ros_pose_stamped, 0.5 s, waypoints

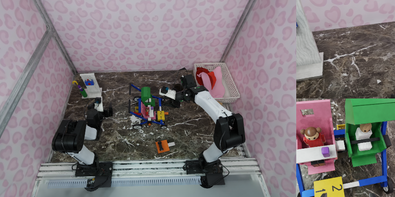R 337 -100 183, 20 71 -67, 98 -19 9, 43. L 376 288 107, 97 -4 -24, -6 -100 -6, 95. Camera -178 11 986, 55 -1 -83, -2 -100 0
right_pose: {position: {x: 0.3373, y: -0.0996, z: 0.1827}, orientation: {x: -0.693, y: -0.596, z: -0.337, w: 0.225}}
right_gripper: {position: 0.0434}
left_pose: {position: {x: 0.3759, y: 0.2884, z: 0.1069}, orientation: {x: -0.786, y: 0.040, z: -0.617, w: 0.004}}
left_gripper: {position: 0.0950}

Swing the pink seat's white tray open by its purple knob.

right_pose: {position: {x: 0.3178, y: -0.0753, z: 0.1833}, orientation: {x: -0.659, y: -0.646, z: -0.276, w: 0.268}}
right_gripper: {position: 0.0380}
